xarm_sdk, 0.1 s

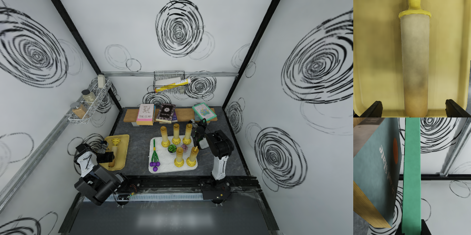R 450 -279 160, 90 -43 1, -2 0 100, 15. L 162 454 85, 30 5 -95, 13 -99 -1, 73. Camera -110 -40 885, 63 -1 -78, -1 -100 0
right.set_servo_cartesian([450.3, -278.8, 159.9, 89.2, -0.4, 64.5])
right.set_gripper_position(139)
left.set_servo_cartesian([162.3, 453.8, 85.3, -179.2, -17.7, 7.4])
left.set_gripper_position(693)

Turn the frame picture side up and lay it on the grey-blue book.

right.set_servo_cartesian([452.0, -287.4, 145.4, 89.4, 0.0, 64.6])
right.set_gripper_position(0)
left.set_servo_cartesian([162.3, 453.8, 85.5, -179.2, -17.8, 7.4])
left.set_gripper_position(698)
